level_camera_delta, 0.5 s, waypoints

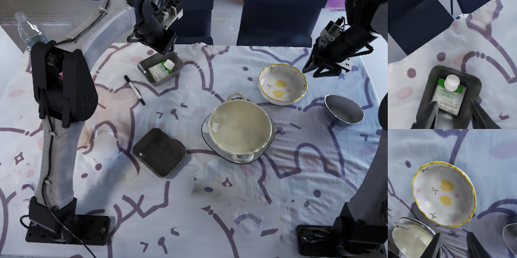R 317 614 499, -32 94 12, 91 35 -22, 33. L -101 623 607, 22 91 35, 81 2 -58, 42. Camera 737, -2 89 46, 100 2 0

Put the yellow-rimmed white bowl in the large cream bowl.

R519544500491504487501
